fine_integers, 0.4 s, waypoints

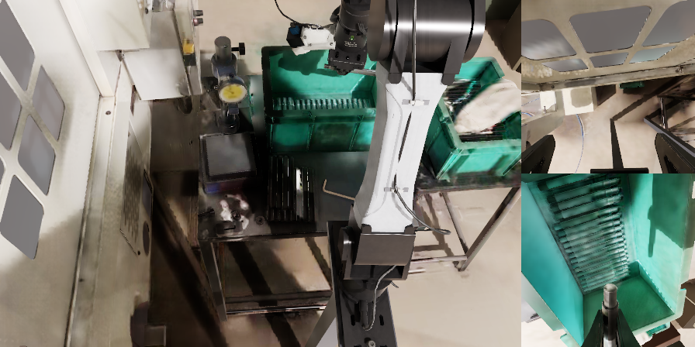R -14 -622 196, -5 -22 -97, -19 -96 22, 12. L 272 232 471, 49 -1 -87, -1 -100 0, 92. Camera 157 5 776, -1 -54 -84, -100 0 1
-1370,-62241,19607,29036,-2870,-444,1163,27199,23191,47141,30336,-169,7877,9220

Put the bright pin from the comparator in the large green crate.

-1811,-65283,19734,28950,-2768,-301,0,27213,23193,47161,30333,-171,7894,9220
